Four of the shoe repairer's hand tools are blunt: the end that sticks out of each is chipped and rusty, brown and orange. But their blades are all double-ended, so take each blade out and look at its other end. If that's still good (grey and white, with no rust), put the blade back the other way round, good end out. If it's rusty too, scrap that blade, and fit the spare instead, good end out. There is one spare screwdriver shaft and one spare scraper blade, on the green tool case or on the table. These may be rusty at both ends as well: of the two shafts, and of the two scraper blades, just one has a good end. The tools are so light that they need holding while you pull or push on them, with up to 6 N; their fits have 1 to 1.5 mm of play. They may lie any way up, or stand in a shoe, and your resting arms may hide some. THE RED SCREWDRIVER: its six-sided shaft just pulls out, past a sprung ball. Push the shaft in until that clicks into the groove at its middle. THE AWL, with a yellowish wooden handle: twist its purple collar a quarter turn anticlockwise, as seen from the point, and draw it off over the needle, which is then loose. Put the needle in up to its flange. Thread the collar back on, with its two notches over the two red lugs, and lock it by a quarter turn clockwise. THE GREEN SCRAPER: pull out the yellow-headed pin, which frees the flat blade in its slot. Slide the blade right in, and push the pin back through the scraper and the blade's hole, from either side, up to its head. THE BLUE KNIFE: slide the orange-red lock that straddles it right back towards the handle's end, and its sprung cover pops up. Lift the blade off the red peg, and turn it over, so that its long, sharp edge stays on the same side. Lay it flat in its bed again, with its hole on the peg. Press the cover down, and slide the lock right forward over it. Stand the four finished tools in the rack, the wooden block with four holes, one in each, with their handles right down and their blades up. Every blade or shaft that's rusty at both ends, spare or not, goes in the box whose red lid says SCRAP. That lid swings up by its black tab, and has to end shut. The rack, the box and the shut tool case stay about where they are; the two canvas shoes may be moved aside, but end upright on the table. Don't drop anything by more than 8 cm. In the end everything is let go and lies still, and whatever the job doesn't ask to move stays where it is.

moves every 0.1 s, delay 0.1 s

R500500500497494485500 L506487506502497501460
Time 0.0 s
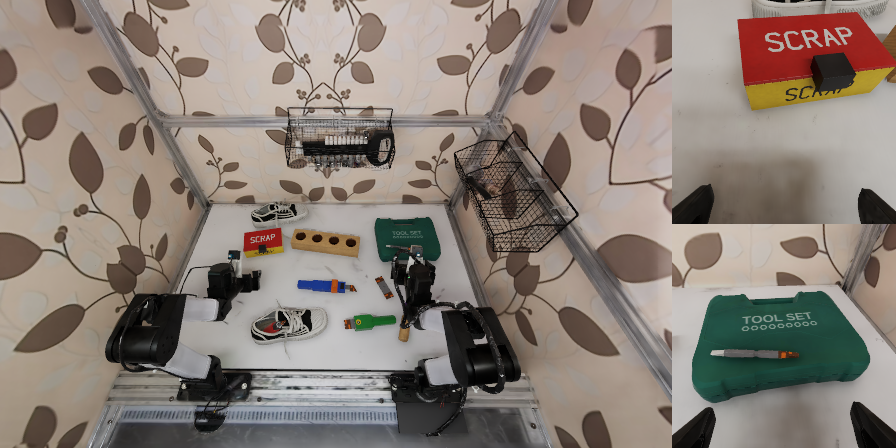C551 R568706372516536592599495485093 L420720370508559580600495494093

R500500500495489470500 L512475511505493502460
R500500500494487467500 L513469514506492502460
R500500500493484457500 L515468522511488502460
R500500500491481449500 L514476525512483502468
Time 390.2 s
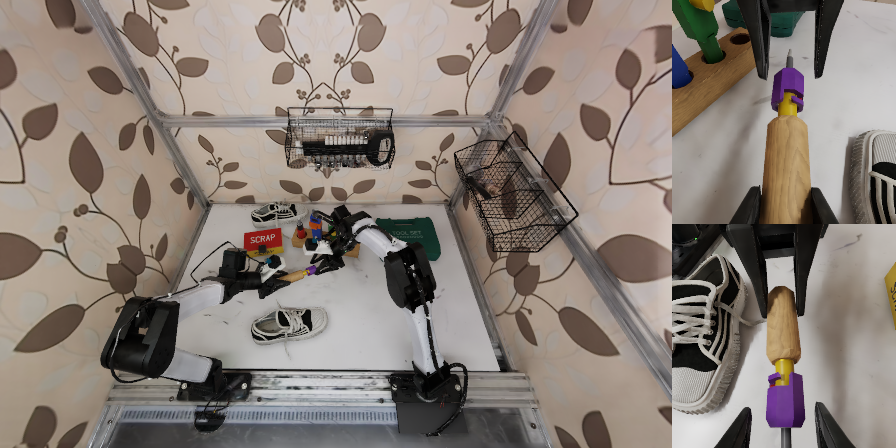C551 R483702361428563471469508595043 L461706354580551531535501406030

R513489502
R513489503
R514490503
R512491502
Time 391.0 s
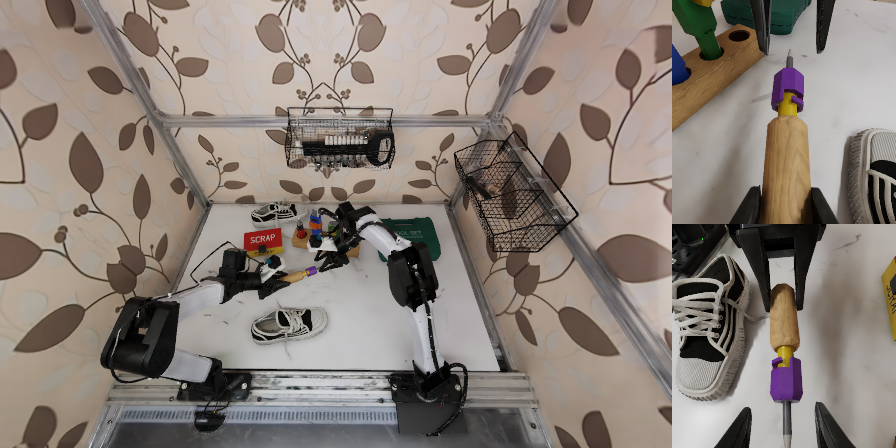C551 R486699362429564471468508595043 L461706354580552530535500406030

R506495501
R505495501
R504496501
R502496500
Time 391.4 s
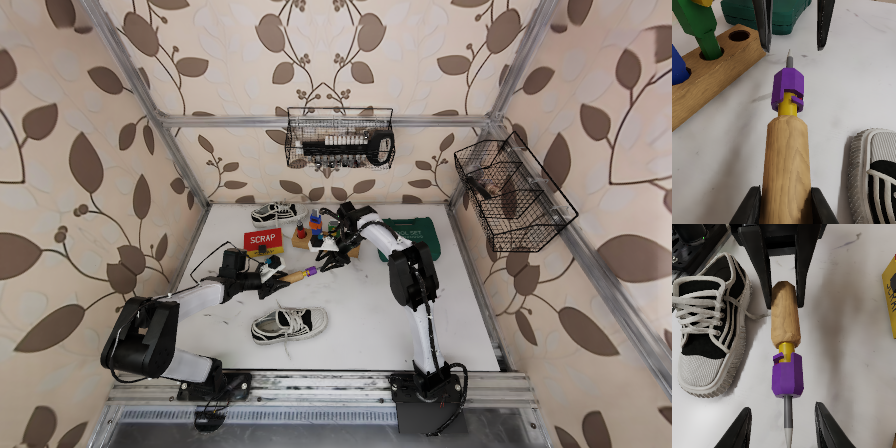C551 R487699362429564471468508595043 L461706354580552530535500406030

R501496500
R501497500
hold
hold
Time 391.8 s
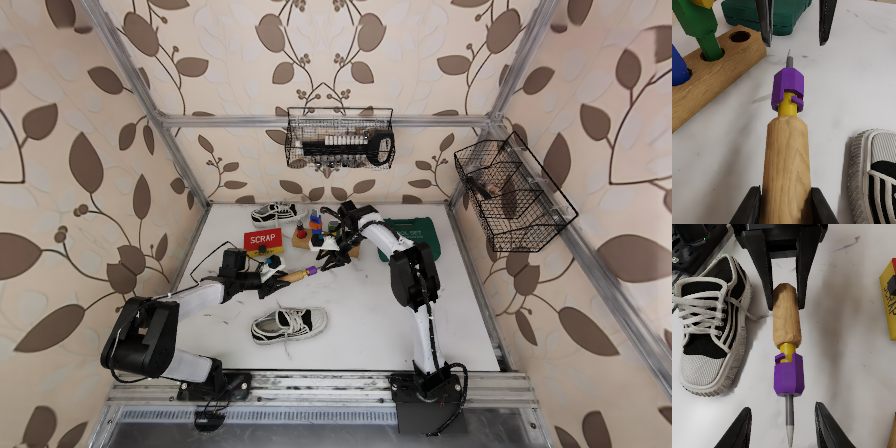C551 R488697362429564471468507595043 L461706354580551530535500406030

R500502501
R500502501
R500502500
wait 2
R514497504500503501525 L495511504499495502490
R527493508501506502525 L489521508498489504490
R535490510501508503514 L486528511497486506490
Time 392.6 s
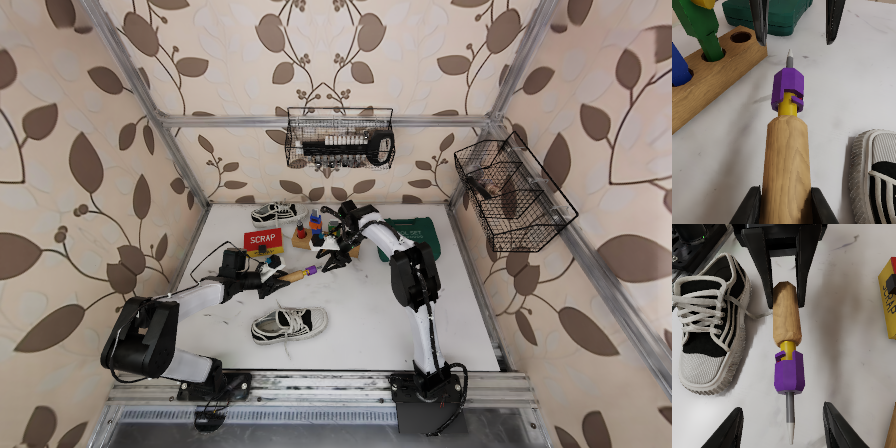C551 R489697363428564473469506595061 L461706355580551532537501407030

R538488513501509504500 L483538510494483508490
R535489515500509505500 L481543511493481509490
R529492513499508506500 L481542511493481508490
R526494516498509507500 L486541507495486506490
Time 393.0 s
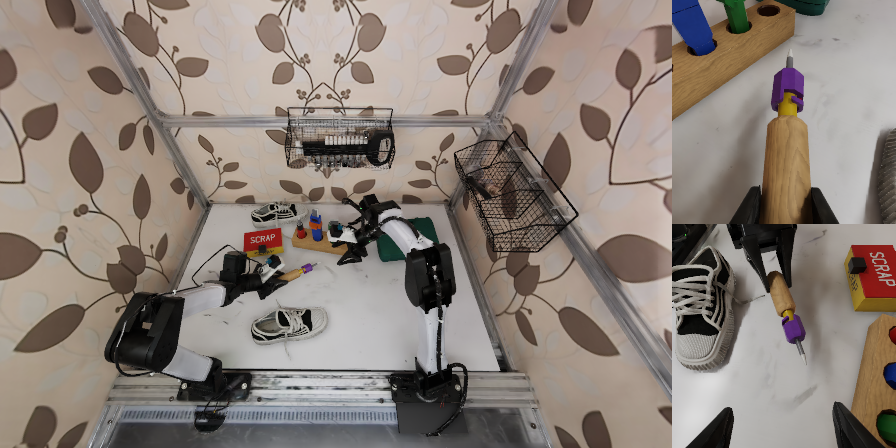C551 R503693370425564484481502598068 L457713358571557541549501413030

R523493521498510508500 L491539504497491504490
R519491522498510508500 L495536501498495502490
R513492531499511509500 L497526499499497502490
R507492539500512509500 L498515499
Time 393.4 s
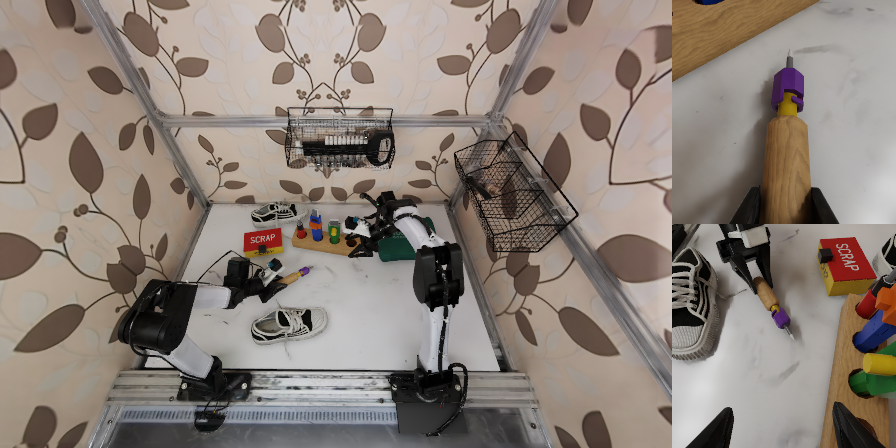C551 R511692376421561491491502600068 L454722359566561544556499417030

R503496540499511509500 L498508499
R498505544497511509500 L498509497
R494512546495511509500 L498511495
R491513544495510508500 L498511495
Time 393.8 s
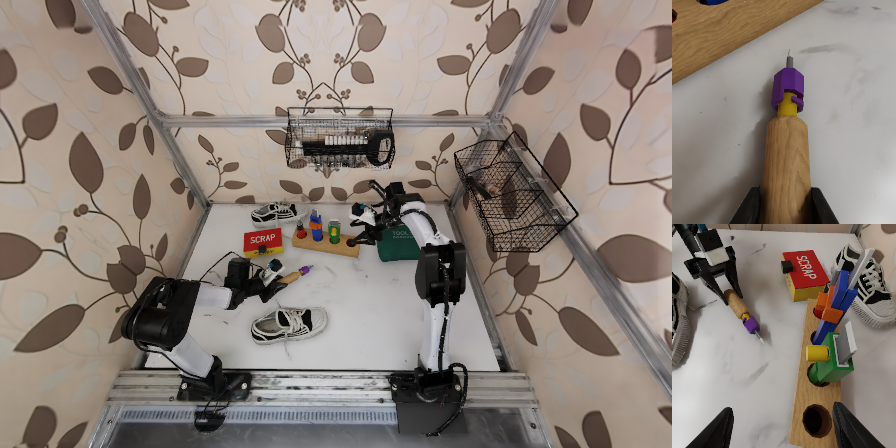C551 R515687387418557503502498600068 L454723361565560546557501418030

R492511531496507507500 L499509496
R494508517497504505500 L499505498
R495507508497502505500
R496508505497501504500
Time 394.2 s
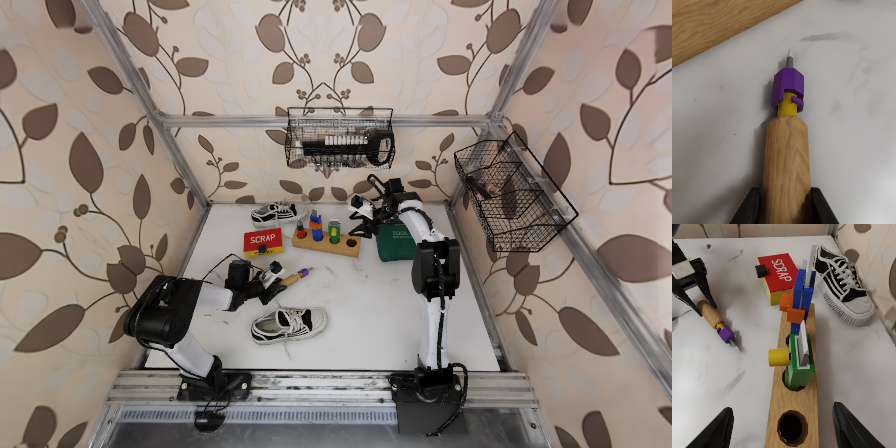C551 R514688397416554510511499599068 L454726360564562546558501419030

R496509504497500504500 L501500499500500500517
R496509503497500504500 L501500499500500500517
R497510502497500503500 L500500499500500500515
R498510501497500502500 L500501498
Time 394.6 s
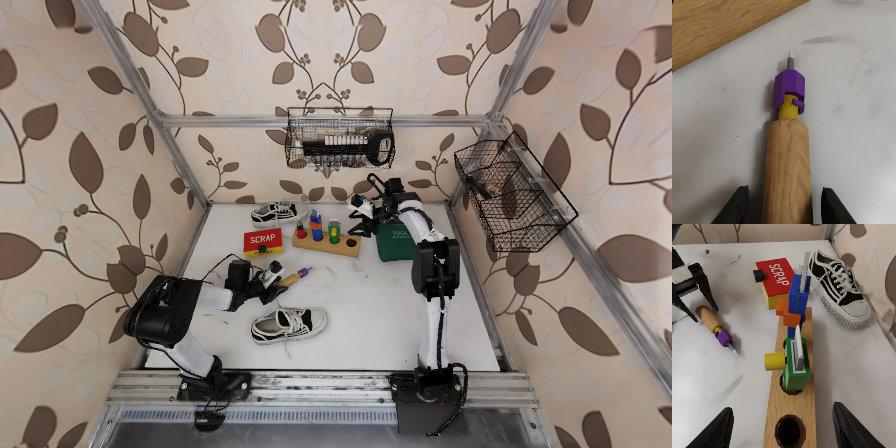C551 R513688398415552510512500599068 L454726360564561547558501419046

R499508500 L500502497
R500505499 L500502498
R500503499 L497494496
R501502499 L494486494
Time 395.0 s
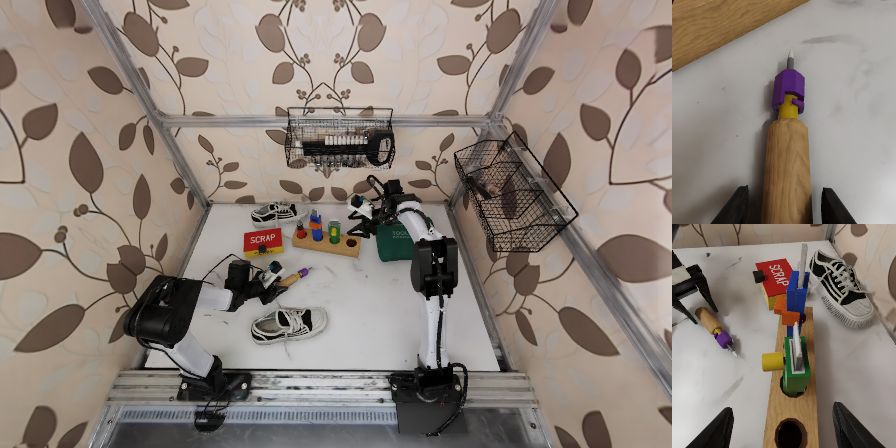C551 R513690398414551509512502599068 L454726360564561547558501419046

L491478492
L490473492
L495481495494501506500
L503489497488501512500
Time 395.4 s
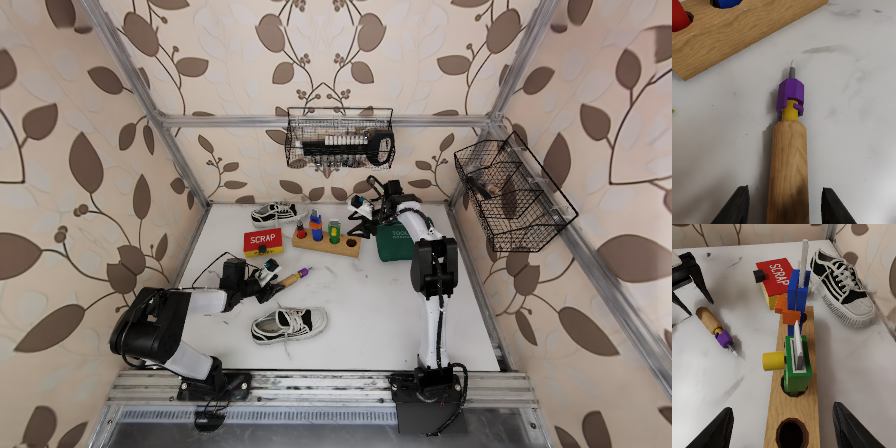C551 R513690398414551509512502599068 L451720358563561548559502420046

L507493503485501518500
L507495502484500521500
L502500499482499523500
L498506496479498525500
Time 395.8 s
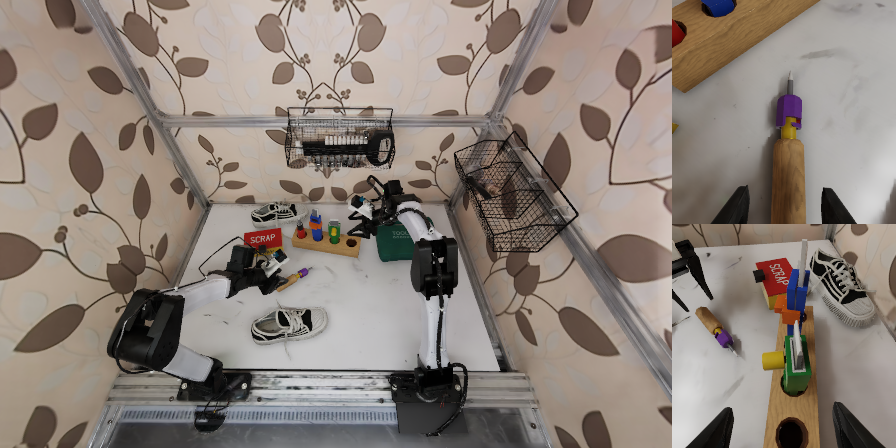C551 R513690398414551509512502599068 L456714362555573541557502418046

L497509494478497526500
L496506494479497526500
L496504493479497526500
L495502493479497526500
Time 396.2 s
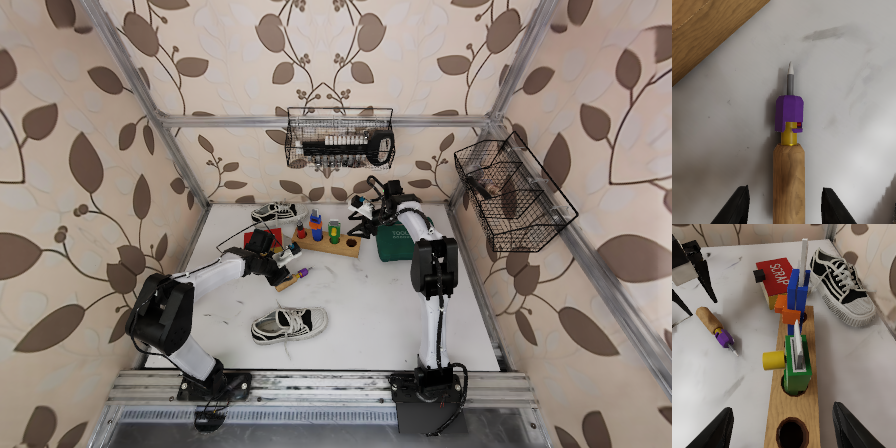C551 R513690398414551509512502599068 L459714364537589527556502418046

L494501493479497526500
L493501491479497526500
L490501488484497520500
L489500486485497519500
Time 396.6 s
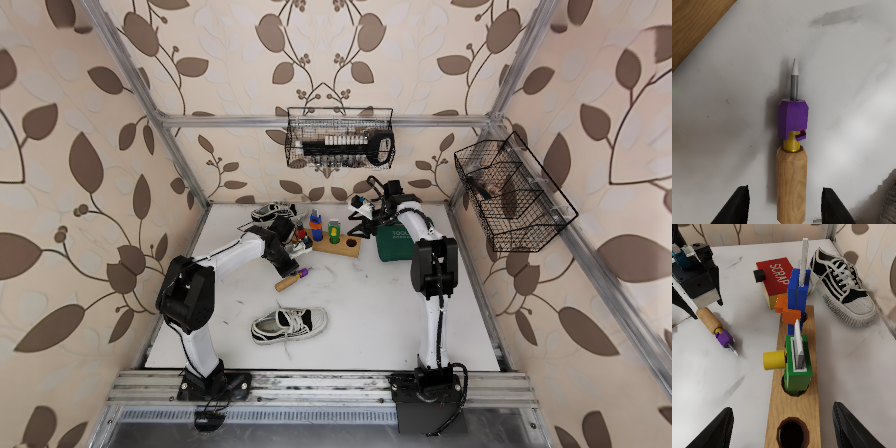C551 R513690398414551509512503599068 L462713367517598514557501418046

L489498486485497519500
L493496492486498518500
L495497492486499518500
L492497489484499519500
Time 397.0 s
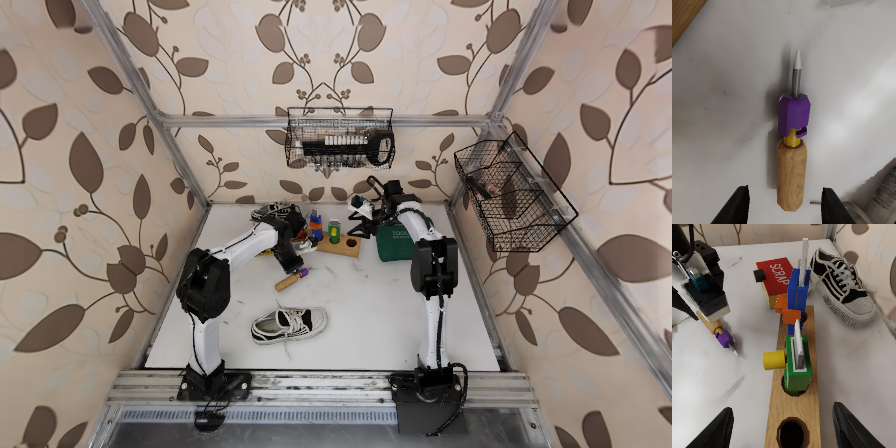C551 R513690398414551509512503599068 L463712368504600505558502418046

L491496488484499519500
L490496487487499515500
L487497484490499511500
L486496484492499508500
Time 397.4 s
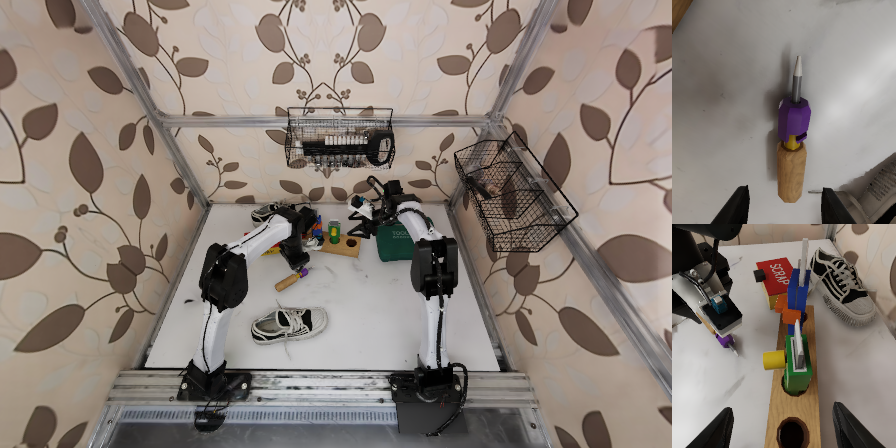C551 R513690398414551509512503599068 L465712369493600496558501419046

L489496488494499506500
L491497491496499505500
L492497493496499504500
L494498494497500504500
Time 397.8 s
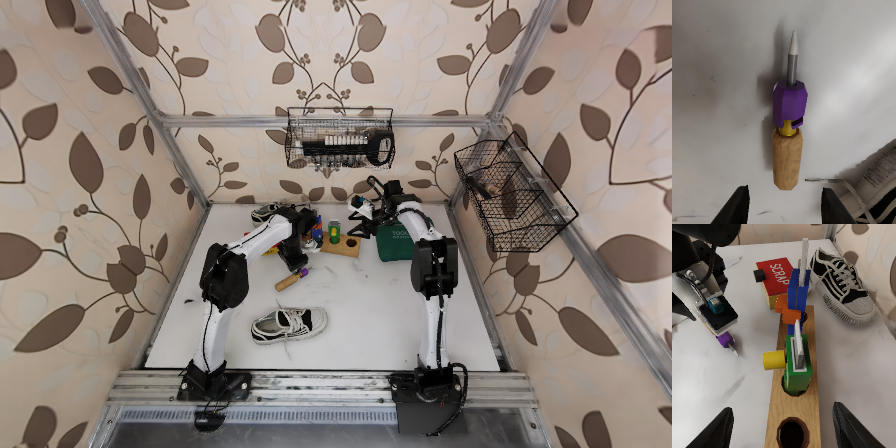C551 R513690398414551509512503599068 L463712367489599492559500419046

L496499496498500503500
L497501497
L499502498
hold
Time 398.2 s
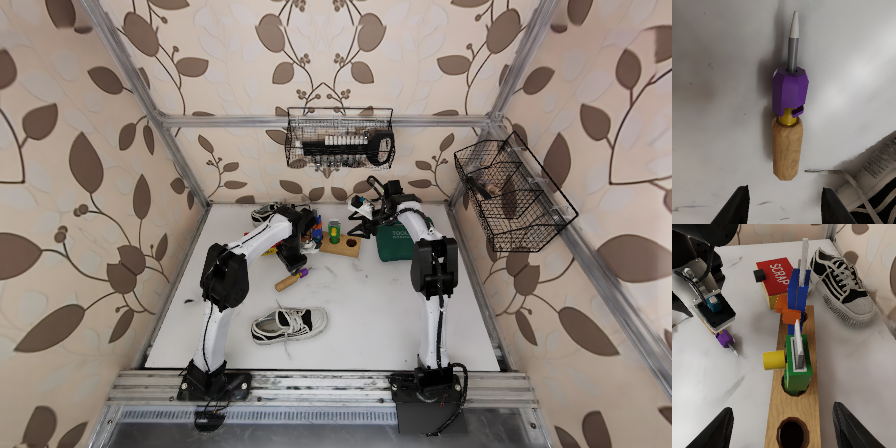C551 R513690398414551509512503599068 L462711366486599490559500419046

hold
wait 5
R492504501 L499515501
R485508502 L497530501499501500500
R481511504 L496540500
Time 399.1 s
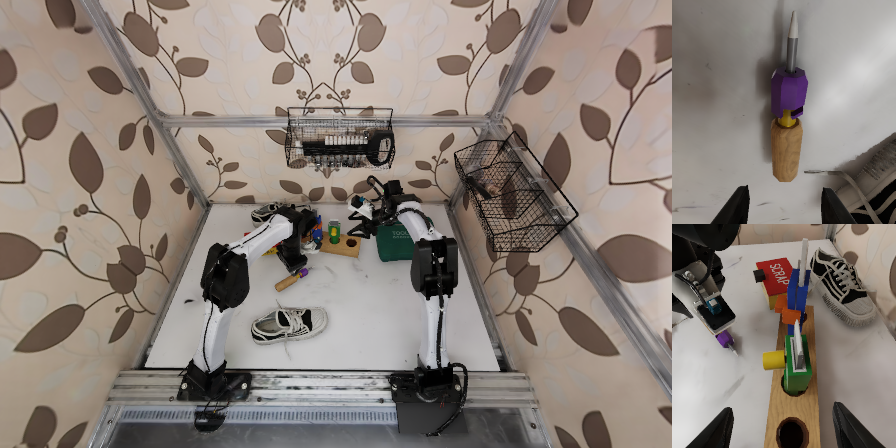C551 R513690398414551509512502599068 L462713365486598490559500419046

R473515504 L497536501
R465518505 L499529503
R464519504 L499523505502502499500
R466519506 L499521504
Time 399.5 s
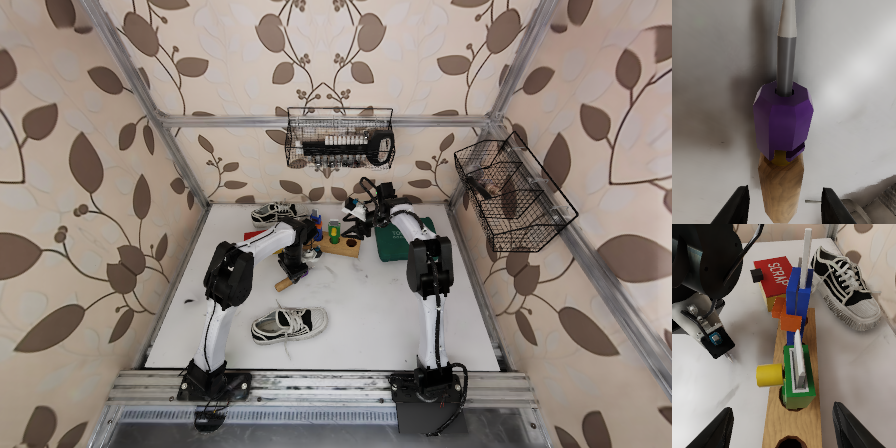C551 R506694399414551509512502599068 L461723364485598488559499419046

R477512505 L498516503
R487506505 L498511501
R494502504 L498506501
R496500503 L497504501
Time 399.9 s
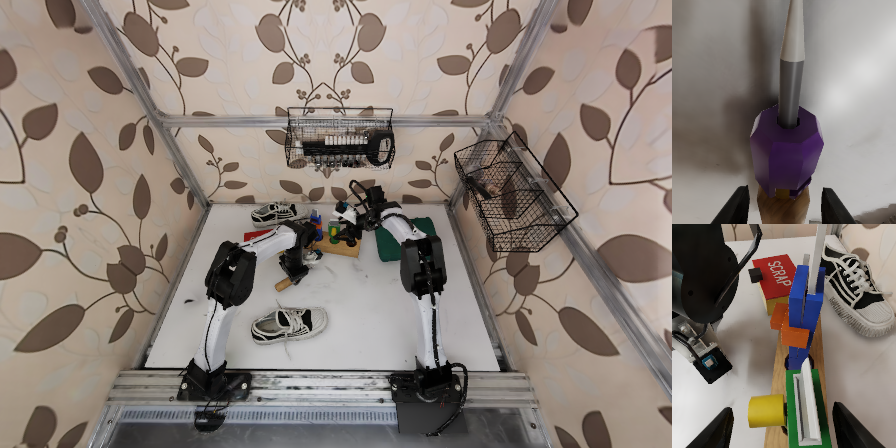C551 R500698400415551509512502599068 L461727365485598489558500419046

R496501502 L496503500
R496501500 L496503499
R496501499 L497503499
R497501499 L498501499
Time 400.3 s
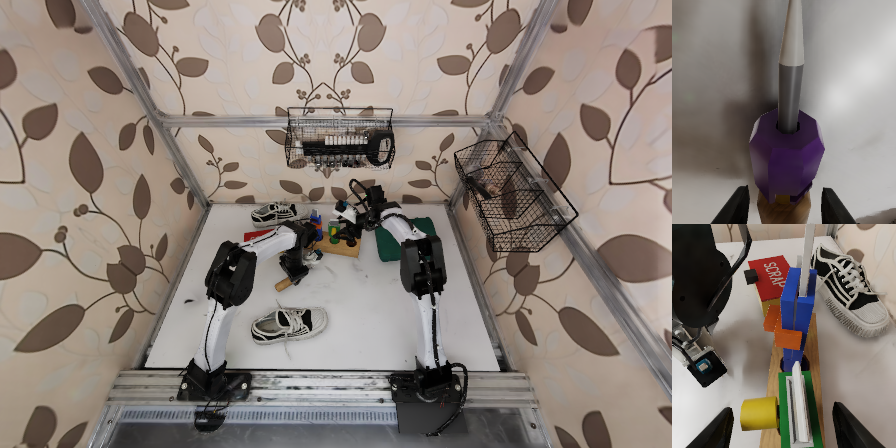C551 R500698401415551510513502599068 L461727365485598489558500418046

R498500499500499500472 L498500500500500500460
R499500500501499500472 L499500501500499500460
R500500500501499500485 L499500500500499500471
R500500500500499500495 L499500500500499500471
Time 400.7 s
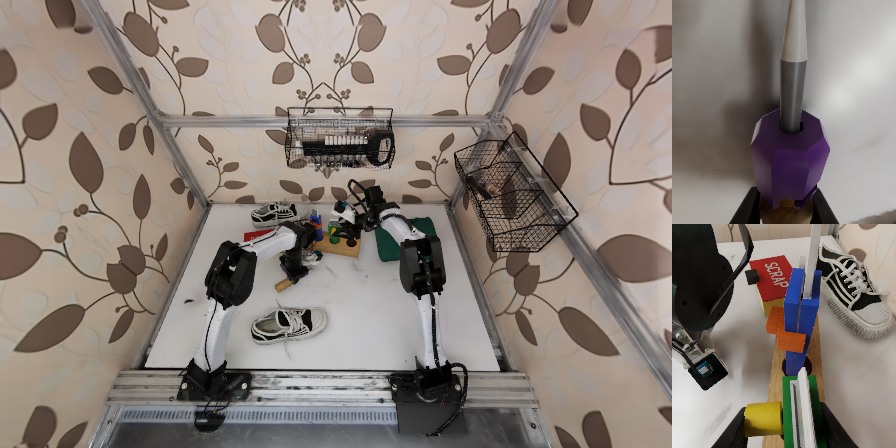C551 R499698400415551510513502599046 L461728365485598489557500418030

R500500500500499500495 L499500500500499500471
R500500500500500500495
R500500500500500500523 L499485500
R500500500500500500523 L499470500
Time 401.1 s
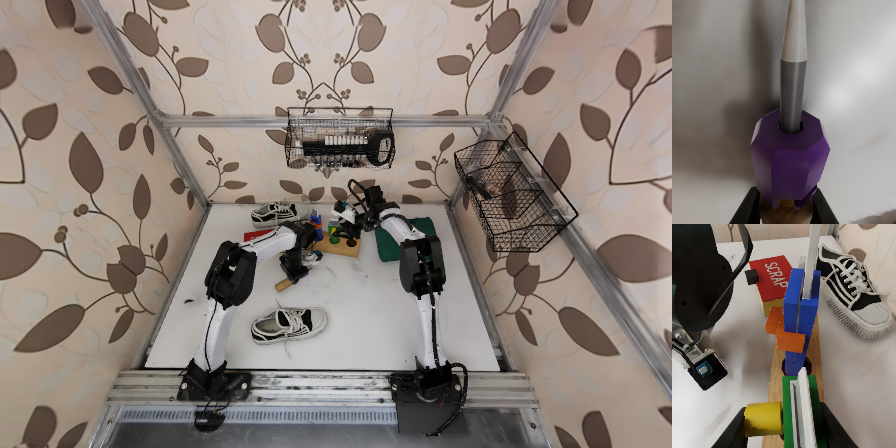C551 R499698400415551510513502599049 L461728365485598489557500418030

R500500500500500500515 L499460500
L501463501
R500497500 L502472499
R512490499 L501479497
